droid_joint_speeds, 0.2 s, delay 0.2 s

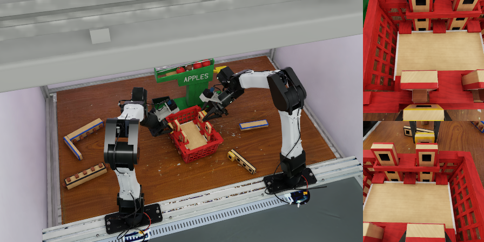R joints 20 111 76 -42 -59 -75, 322 -51 112, -15 84 -51, 98 18 0, 31. L joints -17 88 57 -34 39 54, 292 106 120, 13 -69 -71, -98 -17 -1, 31. Camera -598 311 1164, 65 -19 -74, -27 -96 1

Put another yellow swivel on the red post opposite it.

[0.00, 0.00, 0.00, 0.00, 0.00, 0.00, 1.00, 0.00, -0.01, 0.00, 0.00, 0.00, 0.00, 0.69]
